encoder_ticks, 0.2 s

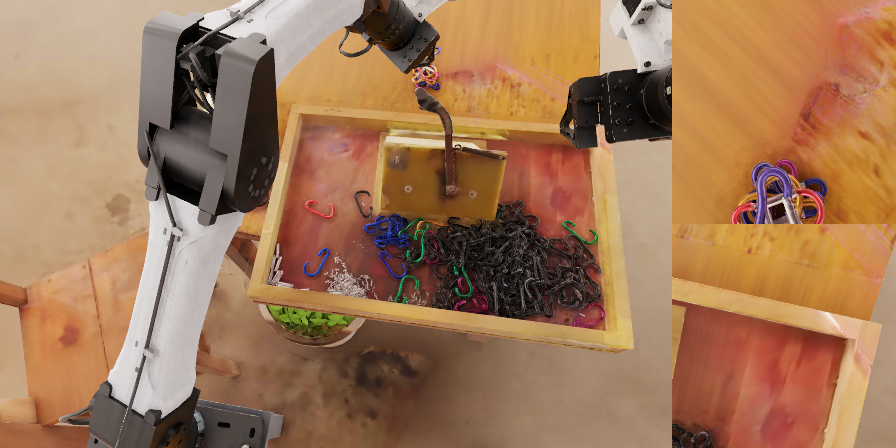R joints 0 96 77 -47 -6 -13, 397 -215 139, 40 10 -91, 23 -97 -1, 91. L joints -18 146 128 -42 18 26, 564 -4 53, 36 -43 -82, -75 -66 1, 21. Camera 62 7 558, 38 14 -91, 16 -98 -8
2048,3138,2919,1515,1983,1905,91,1848,3705,3507,1566,2250,2341,21

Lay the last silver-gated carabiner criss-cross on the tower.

2048,3138,2919,1515,1983,1905,92,1839,3710,3494,1577,2234,2326,20
